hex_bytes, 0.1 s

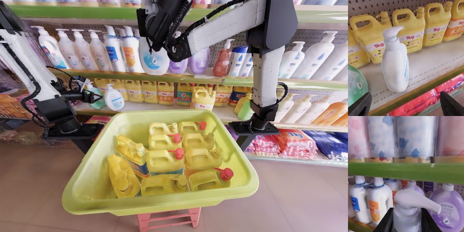R -85 -55 521, -22 -19 96, 97 2 22, 36. L -524 305 613, 42 37 83, 88 6 -48, 94. Camera 495, 1 61 79, 100 -2 0

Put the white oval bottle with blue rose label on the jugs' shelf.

800800800800800800FFF85485A7E67C27F9809000
